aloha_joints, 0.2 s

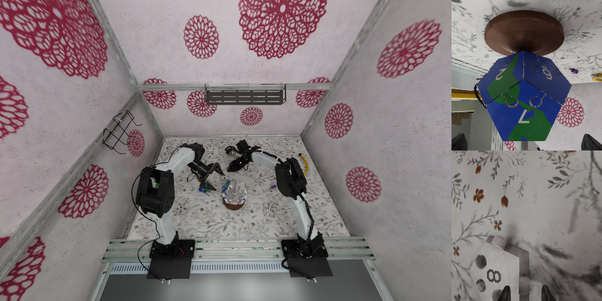R joints 28 137 107 -40 -32 -8, 422 29 28, 0 60 -80, 68 -59 -44, 26. L joints -14 110 84 -75 52 -76, 277 97 146, -31 -73 -61, 92 -39 1, 93. Camera -56 59 799, 64 0 -77, 0 -100 0
[-0.251, 1.921, 1.463, -1.316, 0.907, -1.318, 0.99, 0.491, 2.389, 1.873, -0.699, -0.567, -0.136, 0.28]

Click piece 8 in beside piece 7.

[-0.251, 1.921, 1.463, -1.316, 0.907, -1.318, 1.00, 0.500, 2.404, 1.877, -0.681, -0.564, -0.126, 0.26]
